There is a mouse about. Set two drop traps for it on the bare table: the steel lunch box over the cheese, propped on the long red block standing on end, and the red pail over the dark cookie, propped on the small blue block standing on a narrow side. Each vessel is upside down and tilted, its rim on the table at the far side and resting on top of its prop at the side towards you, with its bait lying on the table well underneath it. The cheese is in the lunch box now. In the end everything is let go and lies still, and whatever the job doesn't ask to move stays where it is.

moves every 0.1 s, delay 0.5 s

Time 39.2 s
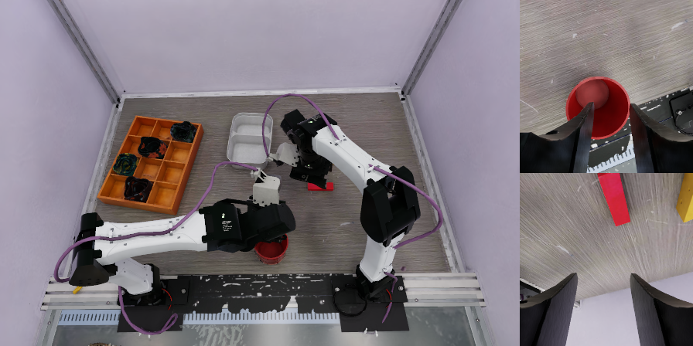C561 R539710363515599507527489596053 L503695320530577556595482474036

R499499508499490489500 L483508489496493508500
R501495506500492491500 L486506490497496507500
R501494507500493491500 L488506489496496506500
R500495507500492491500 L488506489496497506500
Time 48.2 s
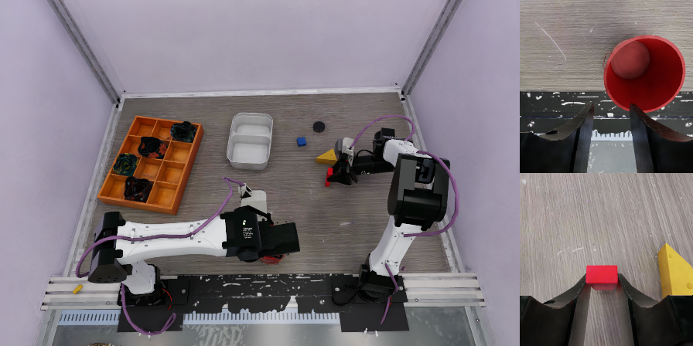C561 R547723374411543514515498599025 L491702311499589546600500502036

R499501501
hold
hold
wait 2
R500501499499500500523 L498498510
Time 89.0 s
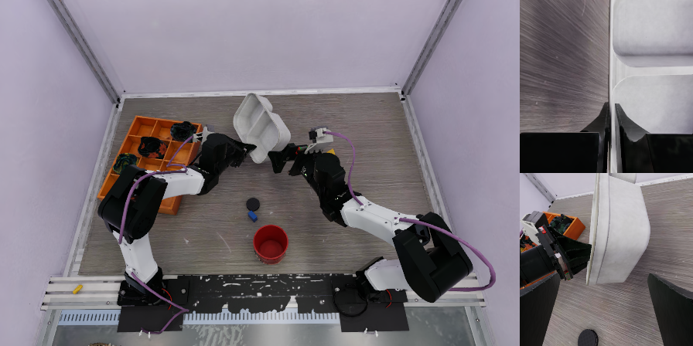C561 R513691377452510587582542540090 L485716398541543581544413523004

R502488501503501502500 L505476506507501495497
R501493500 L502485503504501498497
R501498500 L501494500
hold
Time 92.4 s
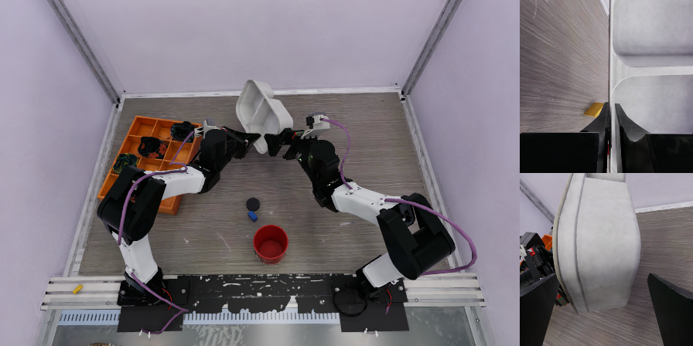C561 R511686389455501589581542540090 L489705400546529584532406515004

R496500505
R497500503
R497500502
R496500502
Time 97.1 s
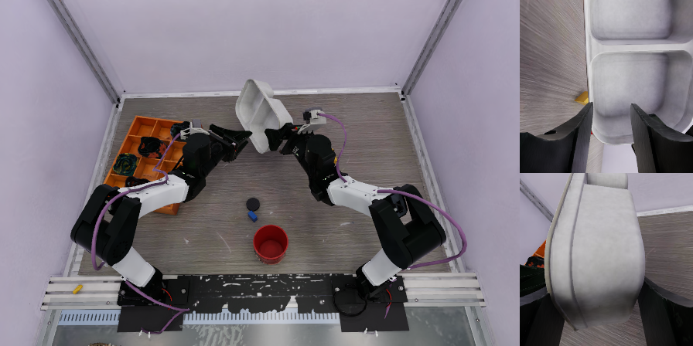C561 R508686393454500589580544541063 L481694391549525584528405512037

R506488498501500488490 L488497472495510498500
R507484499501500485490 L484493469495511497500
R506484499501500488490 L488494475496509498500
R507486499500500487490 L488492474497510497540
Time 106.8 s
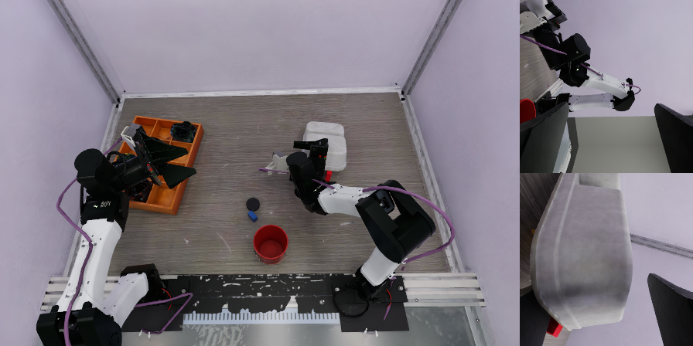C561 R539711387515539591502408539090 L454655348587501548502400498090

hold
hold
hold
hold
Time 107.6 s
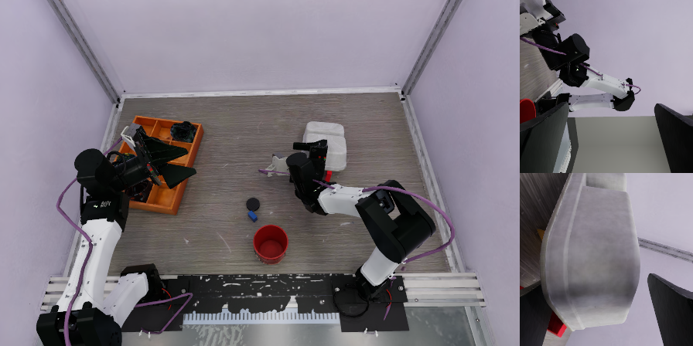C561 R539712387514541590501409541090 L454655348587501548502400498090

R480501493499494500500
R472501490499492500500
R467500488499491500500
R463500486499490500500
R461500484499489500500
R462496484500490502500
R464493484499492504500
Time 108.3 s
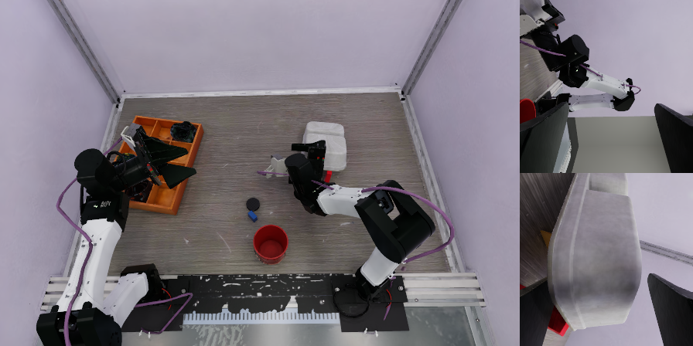C561 R536712385511541591499409541090 L454655348587501548502400498090

R474483485498499509500
R481473486496506514500
R487461485496513519500
R492453482496518523500
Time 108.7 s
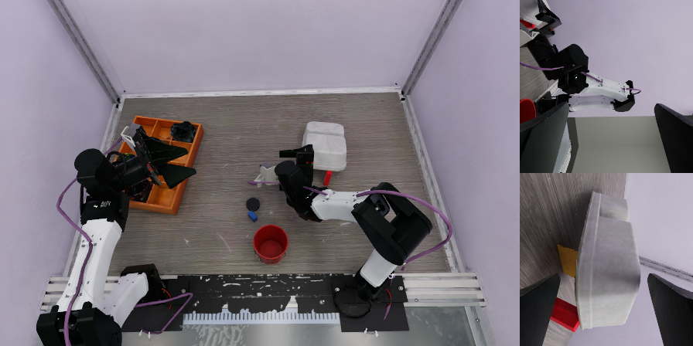C561 R527712382503542591495409542090 L454655348587501548502400498090

R497458472494520523500
R501467464492521521500
R503474457491522520500
R504476453491522520500
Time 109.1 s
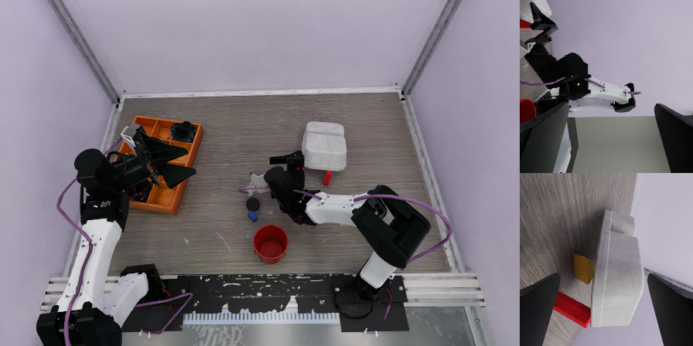C561 R519712377498547588496412547090 L454655348587501548502400498090

R504477450491522520460
R505477448492523520460
R505479447493523520460
R505481446493523519484
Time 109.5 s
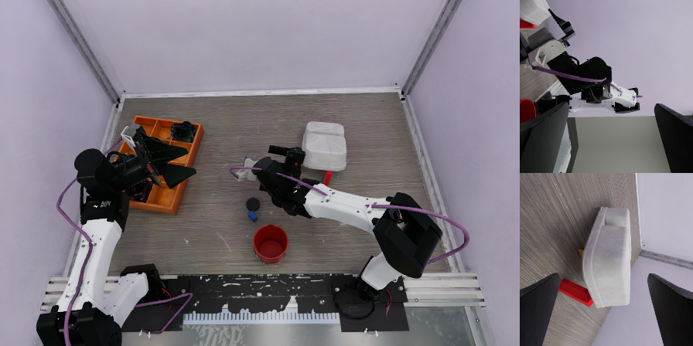C561 R516700370501553585525418551090 L454655348587501548502400498090

R508485460496518514489
R508486461496518514500
R506487459495519515500
R504486466497515513500
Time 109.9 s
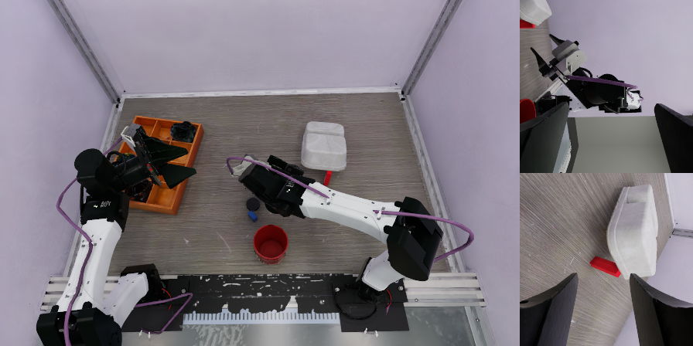C561 R514697359504561579545428554050 L454655348587501548502400498090

R500487461496516516500
R501491458494517517500
R502491465495514514500
R500491463495515516500
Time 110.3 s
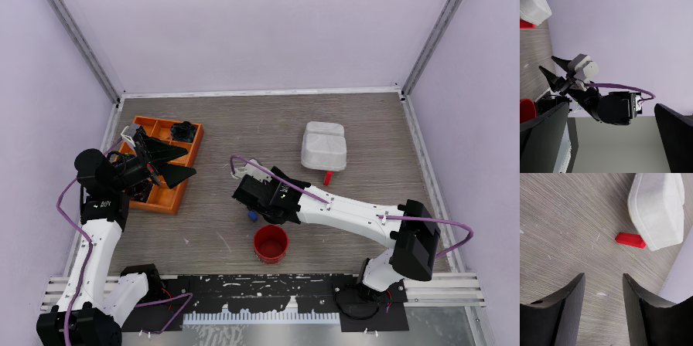C561 R515695346509568573563440549037 L454655348587501548502400498090

R501493461494517517500
R499495457493519520500
R499495458493519520500
R501494469494517517500
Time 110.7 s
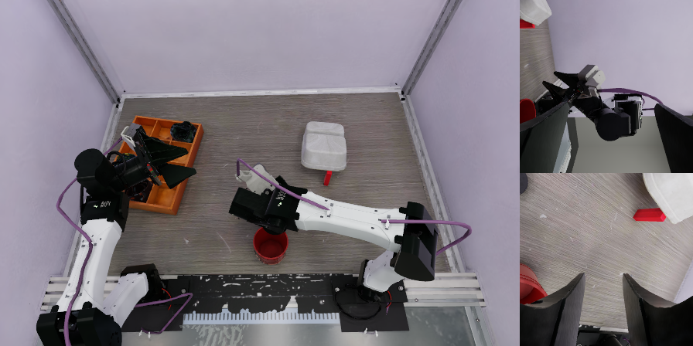C561 R514695337508572569575450544037 L454655348587501548502400498090

R503496474494516515500
R503498478495515514500
R503500478495513513500
R505500483496510509500
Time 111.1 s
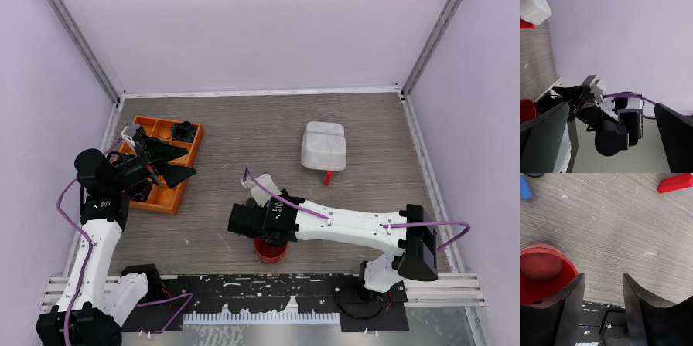C561 R513697326507578563586463536037 L454655348587501548502400498090

R506502486496509508500
R505502489496509508500
R505503489496509509500
R503502489497509510500
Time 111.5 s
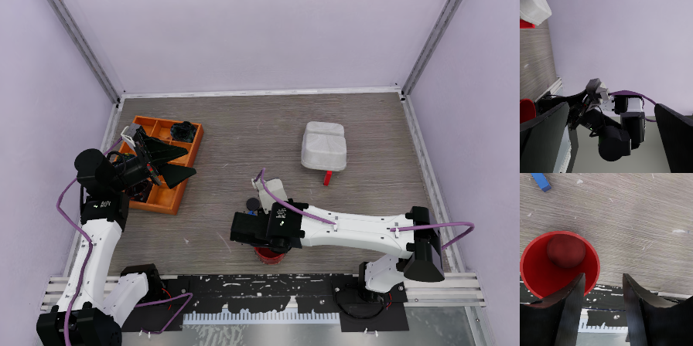C561 R512697319503582557595479525037 L454655348587501548502400498090

R502500492498507508500
R502501494498507508500
R501502494497508508500
R502501495498506506500
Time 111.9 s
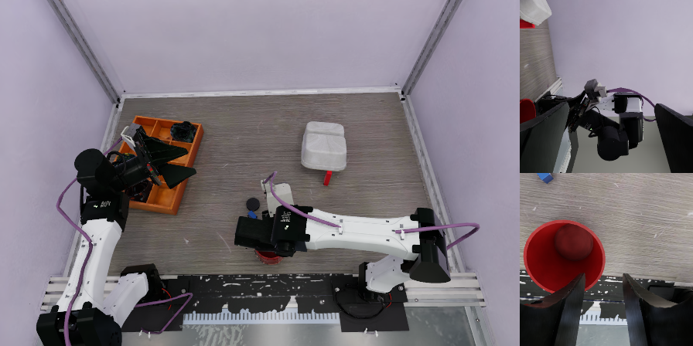C561 R512699316502584554598487517037 L454655348587501548502400498090

R502498497499505504500
R503496499500503503500
R504496499
R505496499
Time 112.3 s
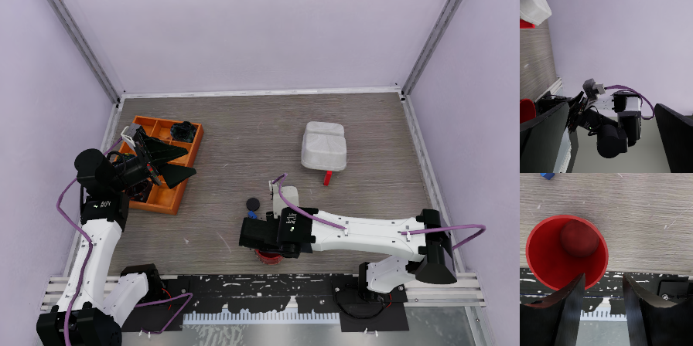C561 R512702314499586551599495510037 L454655348587501548502400498090

R505496499
R505496500
R505498500
R505500500
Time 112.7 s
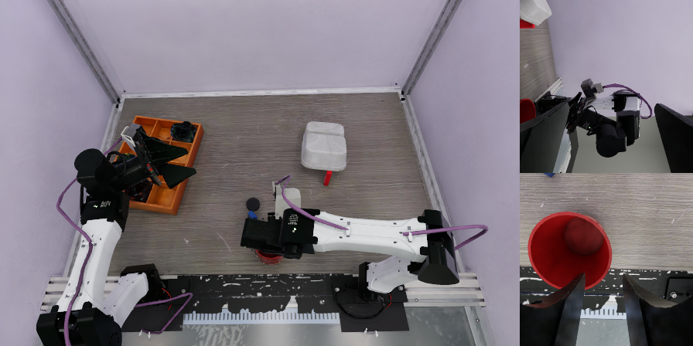C561 R512702313498587550600498507037 L454655348587501548502400498090

R504501500
R503501500
hold
hold
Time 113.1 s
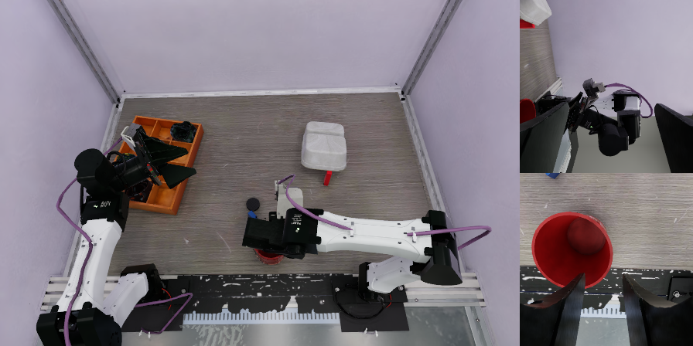C561 R512701313496587550600501506037 L454655348587501548502400498090

hold
hold
hold
R500506503
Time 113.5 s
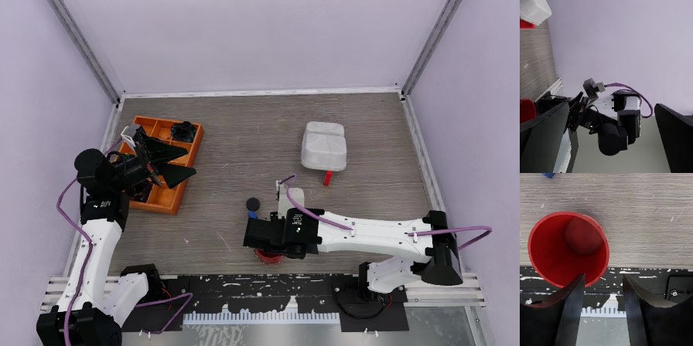C561 R513701313497587550600500506037 L454655348587501548502400498090

R500512505
R499519507
R496520509
R493518510501500503500
R492515510501500503500
R490508508501499504500
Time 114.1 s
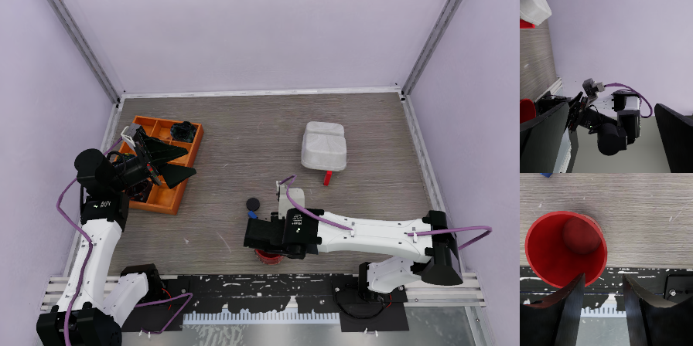C561 R514703313499587549600498506037 L454655348587501548502400498090

R491507507501499503500
R492507506501499503500
R493509506
R494510506
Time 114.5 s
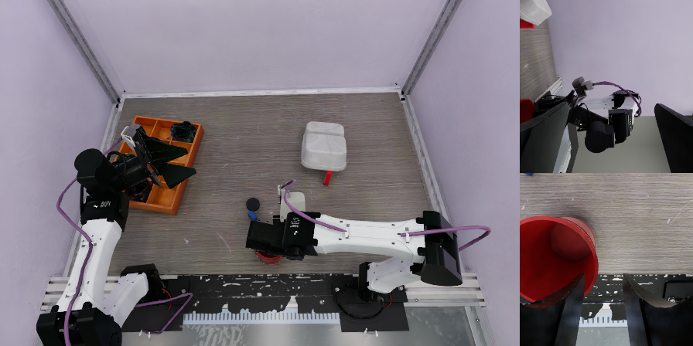C561 R515709314501587549600496505037 L454655348587501548502400498090

R494508506
R494507506
R494506506
R494504505
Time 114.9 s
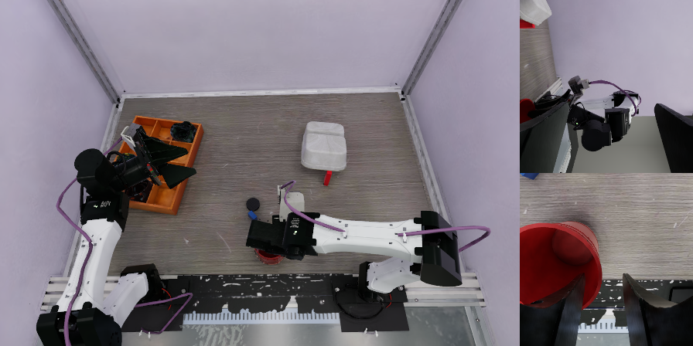C561 R515712315499587550600498505037 L454655348587501548502400498090

R494503504
R494502503
R495502503
R496502503
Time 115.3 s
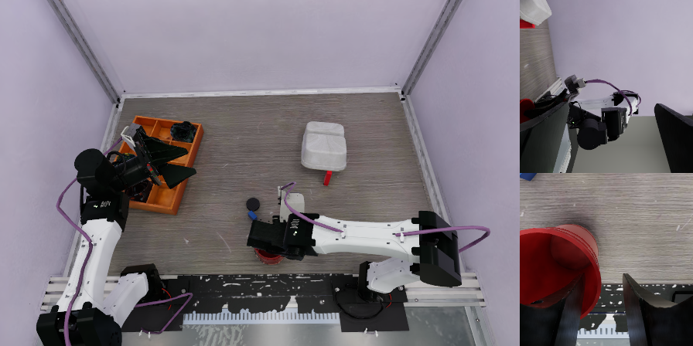C561 R515714316499587550600499504037 L454655348587501548502400498090

R496502503
R496502502
R497502502
R498501501
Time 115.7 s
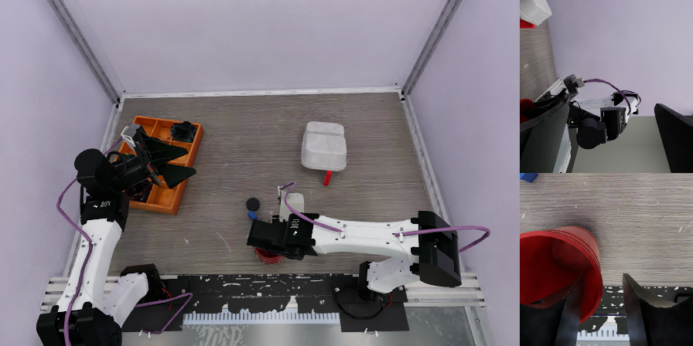C561 R514714316498587550600499504037 L454655348587501548502400498090

hold
R500500499500500500463
R500500499500500500463
R500500499500500500476
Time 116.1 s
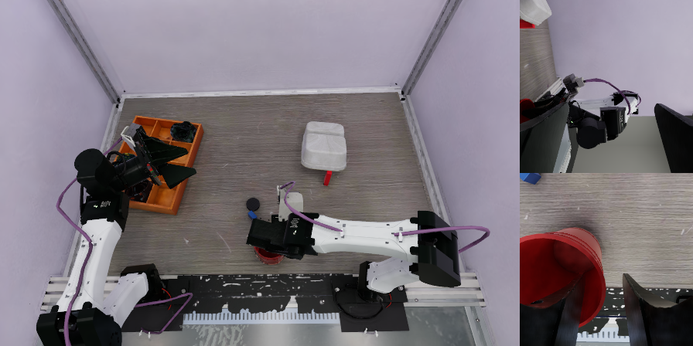C561 R513715317498586550600500505037 L454655348587501548502400498090

R501500499499500499494
R501500499499500499494
R501500499499500499494
hold
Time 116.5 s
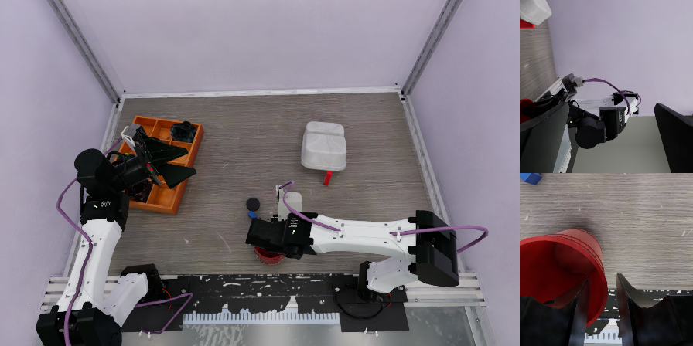C561 R513715317497586550600500505016 L454655348587501548502400498090

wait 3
R501493499
R501487499500500500494
R499475502500501505494
R497465506501501510494
R493458512503503519494
R490455517504504526495
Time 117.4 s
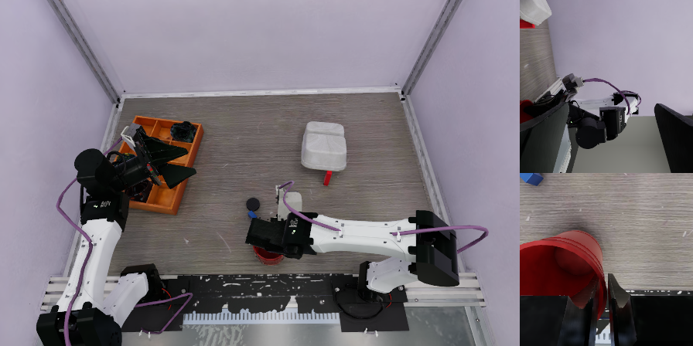C561 R513715317497586550600500505007 L454655348587501548502400498090

R489455519505504529494
R484457521505504531495
R482461522505503531495
R480462523505502532495
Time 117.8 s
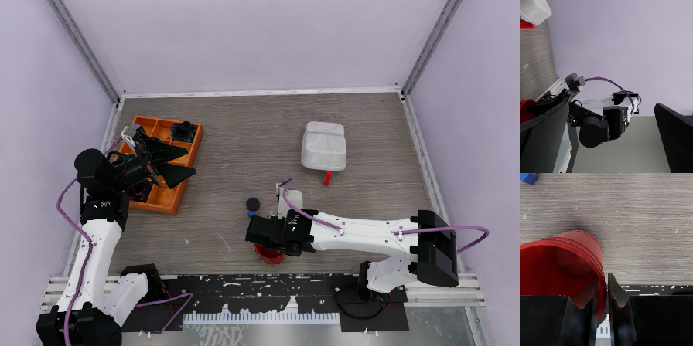C561 R514712317498587549600499504007 L454655348587501548502400498090

R480463523506502532495
R478461523507502533495
R477458524507502534495
R476456525507502534494
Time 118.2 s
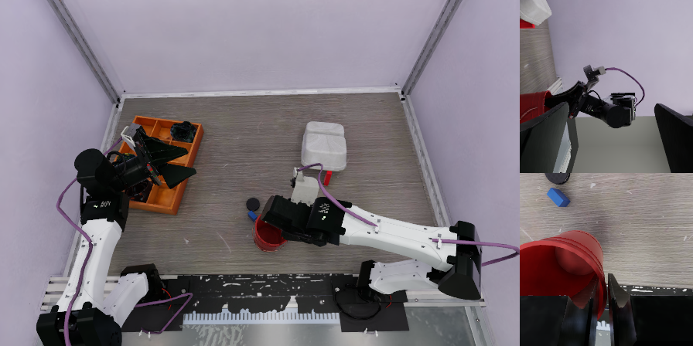C561 R515701323483584552598521498007 L454655348587501548502400498090

R476455526508502535495
R475454526509501535495
R475453526509501536495
R475449526510502538495
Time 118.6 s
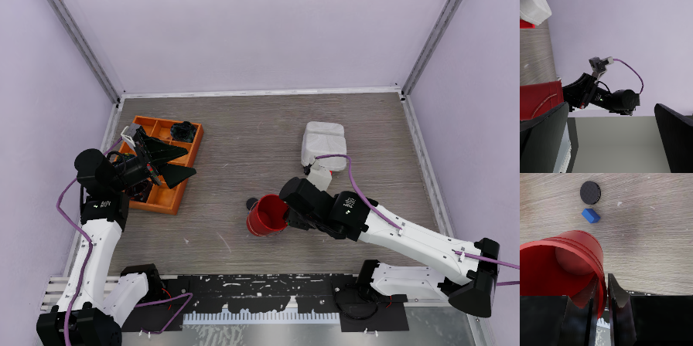C561 R514694329467577555590544493007 L454655348587501548502400498090

R476447526510502539495
R477446525511502539495
R478444525511503539495
R479443524512503540495
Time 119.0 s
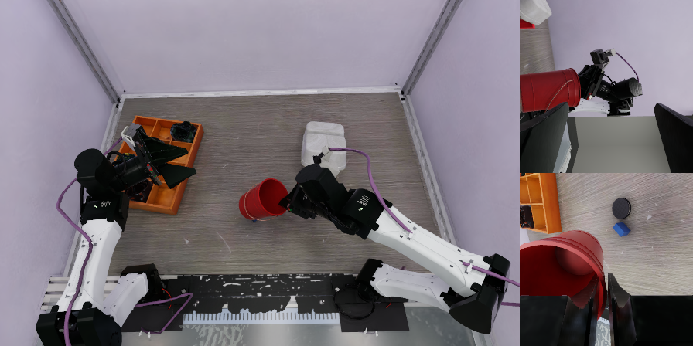C561 R511689336454566559577563489007 L454655348587501548502400498090

R480443523512503540495 L507499502
R483444523513503540495 L515497503
R485446519513502537495 L523497506
R487449515513501532495 L527498507500499499500
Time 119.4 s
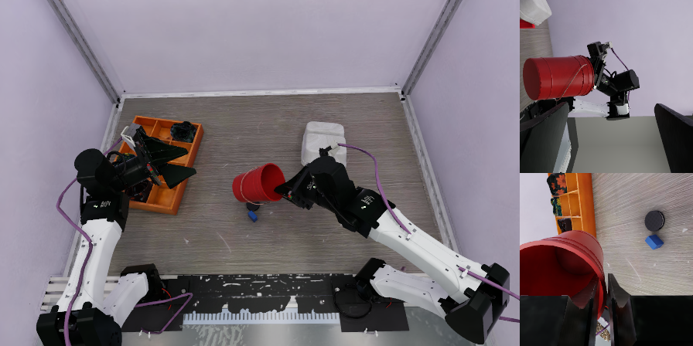C561 R508685343443553563559580487007 L454655348587501548502400498090

R490451510512501528495 L524499511500497499500
R492453507512500525495 L519500513499496500500
R494456505511500522495 L514499513500495500500
R496461504510500518495 L509497510501496500500
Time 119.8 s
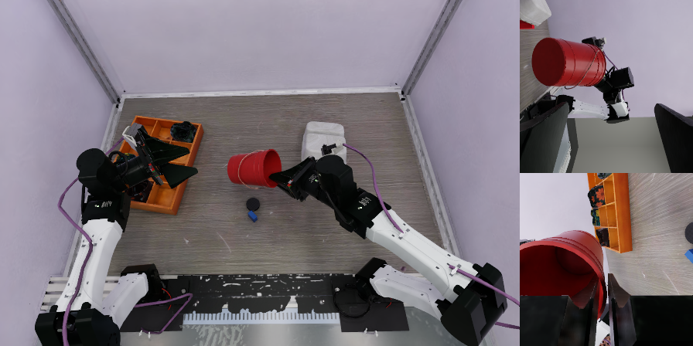C561 R505681350436536568536592486007 L456655348588501548502400498090

R497464502510500516495 L508498508502497500500
R498466501510500515495 L508499507
R499468501510500515495 L510499506
R499469502509500514495 L511499505502499500500
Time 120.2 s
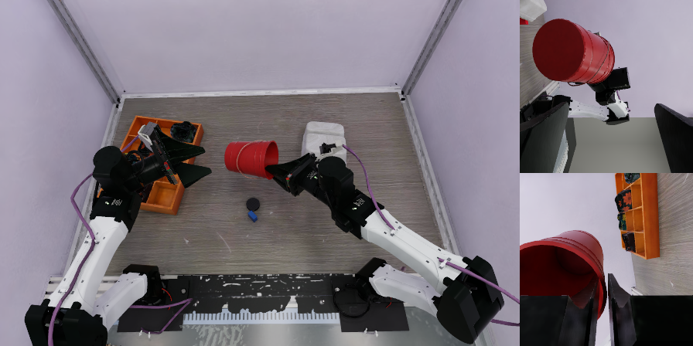C561 R502678354433522571518597487007 L464656349588501548502400500090

R499468502509500514495 L510498505
R500468501509500513495 L508497505503499499500
R500469499509500512495 L505496504503499499500
R500470498509500511495 L503495504504499499500
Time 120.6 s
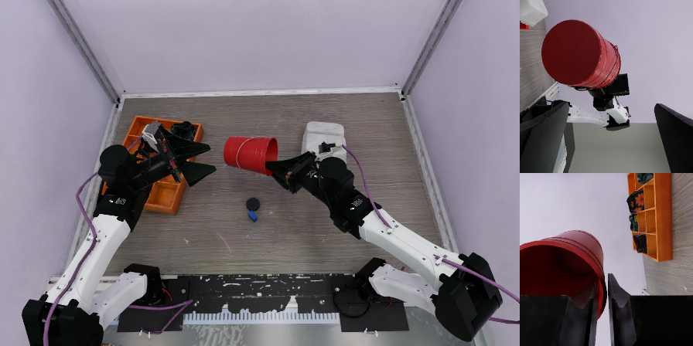C561 R501676355433517572513598489007 L466656350587502549502400501090

R500471498509500510495 L502495502504499499500
R500472498509499510495 L502495502503500499500
R500473498508499509495 L502496501503500499500
R501475498508499508495 L502497500
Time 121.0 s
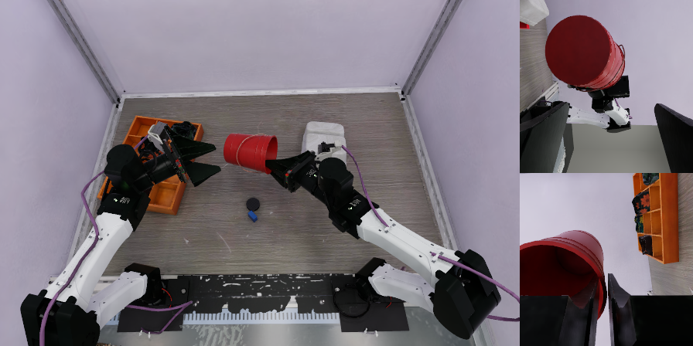C561 R501676356433515573510599489007 L468657351587503550502400502090

R501478498507500506495 L502498500
R501483498505500505495
R501488498503500503495
R500495499 L500502501
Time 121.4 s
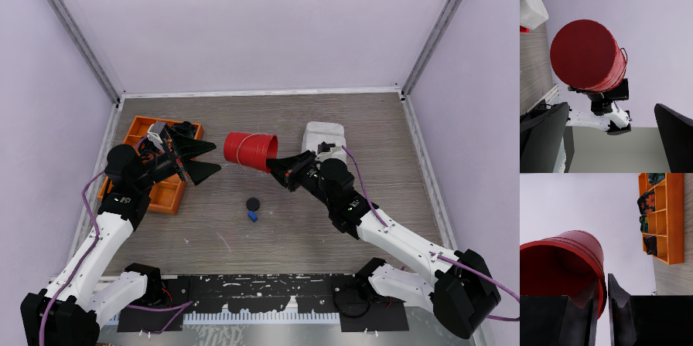C561 R501674356433511573506599491007 L469657351586502551502400501090

L500502501
R499503500
R499503500
R500503501
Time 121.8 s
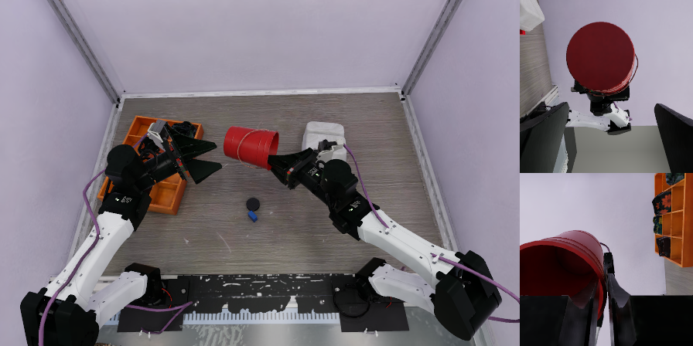C561 R501668356432502574500600496007 L469655351586500550501400498090

R500503501
R500503501
R499503500
R499503501
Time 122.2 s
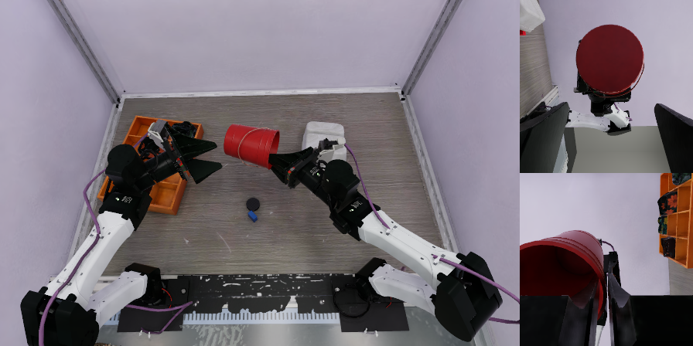C561 R501668356432502574499600497007 L469656352586500551501400498090

R500503501
R500503501
R500503501 L502502502499501499500
R500502501 L505503504499502498500
L509504507499504497500
L512503508500505496500
L514500509501504497500
L515496509502502498500
L516493510503501498500
L516489512504500498500
L514486513505499498500
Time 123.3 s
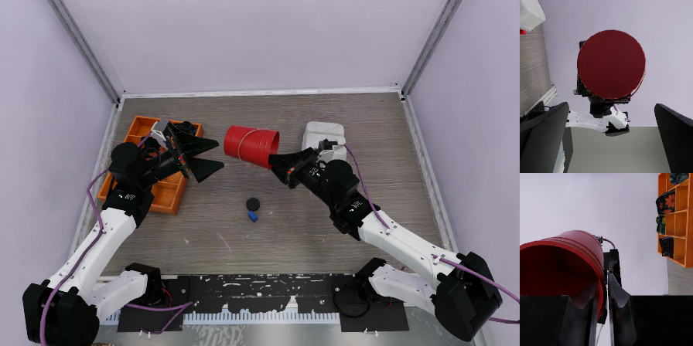C561 R501669356432503574500600496007 L470657354587501550500400501090

R499497499 L509487510505499499500
R499496499 L507488508504499499500
R499496499 L506489507504499499500
R500496499 L508490507504499499500
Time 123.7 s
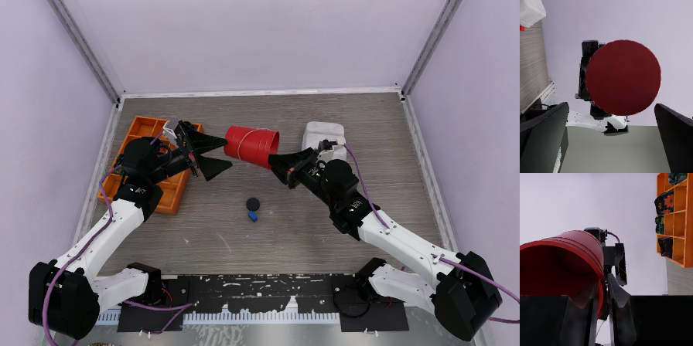C561 R501669356433504574501600495007 L476660357589501546499400504090

R500496499 L508490507504499499500
R500496499 L507491507504500499500
R500496499 L507491507504500499500
R500496500 L505491505504500499500
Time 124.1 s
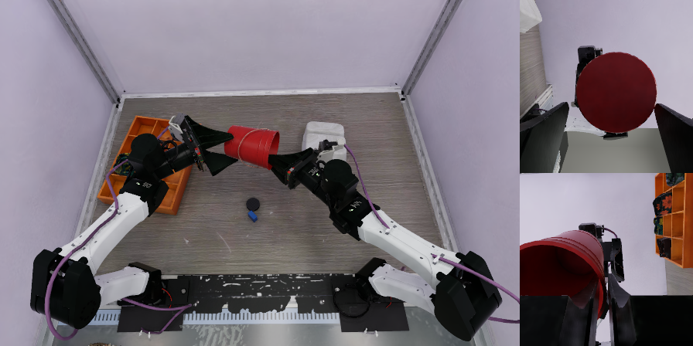C561 R501670356433504574501600495007 L479659360588500547498400504090

R500496500 L503490503504500499500
R500496500 L502490501504500500500
R500496500 L501491501504500500500
R500497500 L501491501504500500500
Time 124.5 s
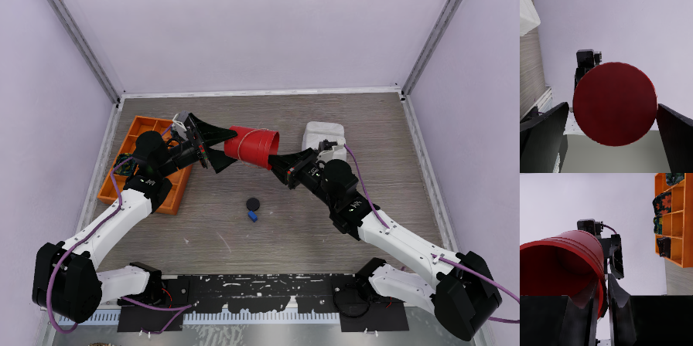C561 R501670356433504574501600495007 L481659362588500547498400504090

R500498500 L501493501503500500500
L501494500503500500460
L501496500502500500460
L501499499502500500460
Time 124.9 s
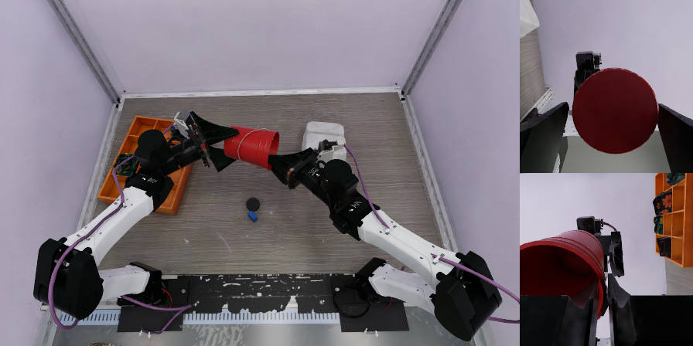C561 R501669356433504574501600495007 L481659362588499547498400503090

L501500499501500500460
L500500499501500500460
hold
hold
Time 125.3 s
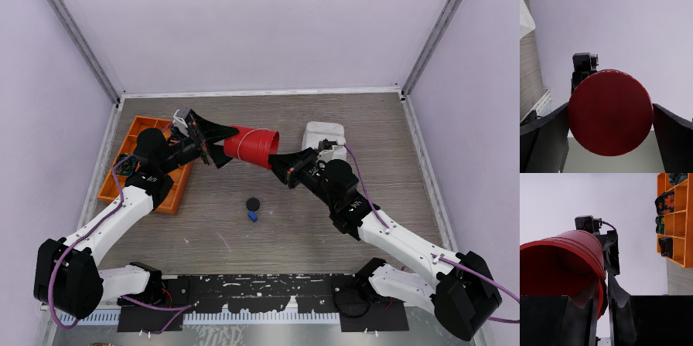C561 R501669356432503574500600496007 L481657362588498547497400501081

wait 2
R501500501500500500531
R501500501500500500531
R500500500500500500527
hold
R499502499 L498500501
R500503500
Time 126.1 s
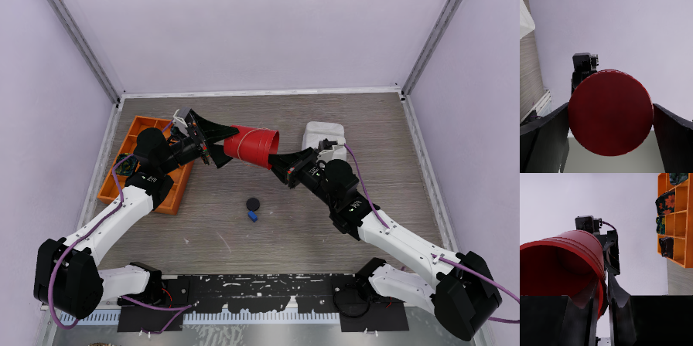C561 R501669356432503574500600496008 L482657362588498547497400501081

R501503500
R500502500
R500503500
R504503496
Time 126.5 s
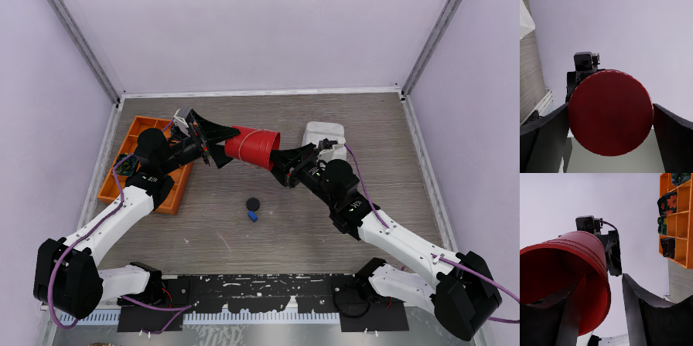C561 R501668356432502574499600497036 L482657362588498547498400499081

R509503493
R519502486
R528506481
R532507478497499497500
R532501476497499496500 L500503500
R525489477496498497500 L501506500501501505490
R518486479494498496500 L501507500501502507490
